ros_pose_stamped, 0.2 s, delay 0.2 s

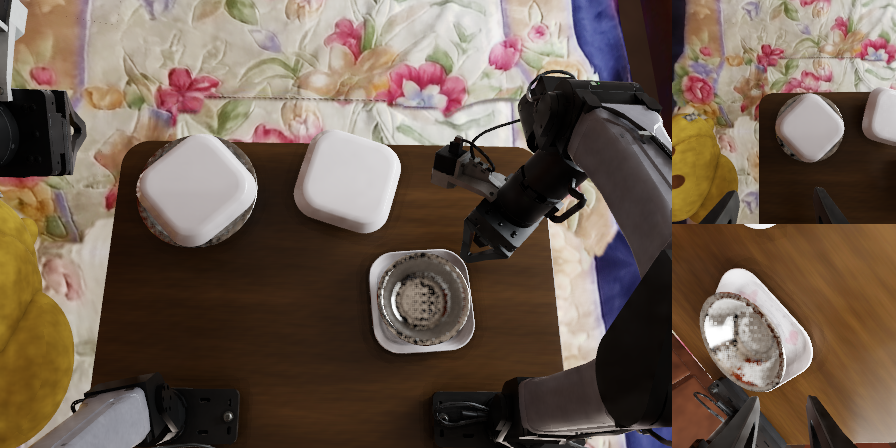R 222 -182 92, -32 32 -89, 63 -63 -45, 36. L 272 273 317, 47 0 -88, 0 -100 -1, 53. Camera 64 7 747, 27 -1 -96, 1 -100 1
right_pose: {position: {x: 0.2216, y: -0.1817, z: 0.0924}, orientation: {x: -0.900, y: -0.371, z: 0.088, w: 0.212}}
right_gripper: {position: 0.0361}
left_pose: {position: {x: 0.2717, y: 0.2726, z: 0.3169}, orientation: {x: -0.970, y: 0.001, z: -0.243, w: 0.002}}
left_gripper: {position: 0.0535}

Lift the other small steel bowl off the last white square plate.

right_pose: {position: {x: 0.2180, y: -0.1761, z: 0.0807}, orientation: {x: -0.900, y: -0.369, z: 0.087, w: 0.214}}
right_gripper: {position: 0.0360}
left_pose: {position: {x: 0.2715, y: 0.2723, z: 0.3171}, orientation: {x: -0.970, y: 0.001, z: -0.243, w: 0.002}}
left_gripper: {position: 0.0544}
